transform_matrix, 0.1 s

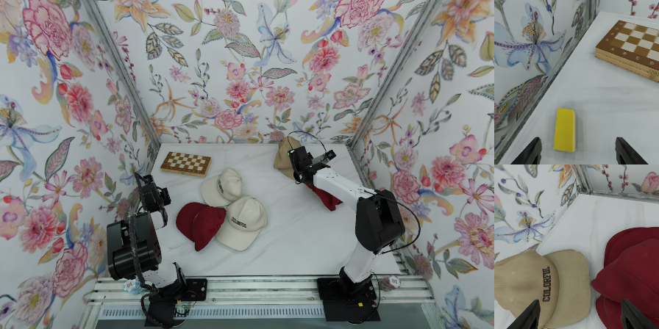R 445 -241 179, 67 -53 -52, -74 -55 -40, 69. L 363 462 86, 77 38 -51, 41 -91 -6, 62. Camera -131 59 877, 64 -1 -77, -1 -100 0
right matrix: 0.077 -0.738 0.670 0.445 -0.651 -0.547 -0.527 -0.241 0.755 -0.396 -0.522 0.179; gripper: 0.069
left matrix: 0.484 0.411 0.773 0.363 0.164 -0.910 0.382 0.462 0.860 -0.058 -0.507 0.086; gripper: 0.062

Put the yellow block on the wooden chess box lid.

right matrix: 0.115 -0.726 0.678 0.444 -0.679 -0.555 -0.480 -0.240 0.725 -0.405 -0.557 0.208; gripper: 0.070
left matrix: 0.513 0.419 0.750 0.367 0.214 -0.908 0.361 0.474 0.832 -0.025 -0.555 0.072
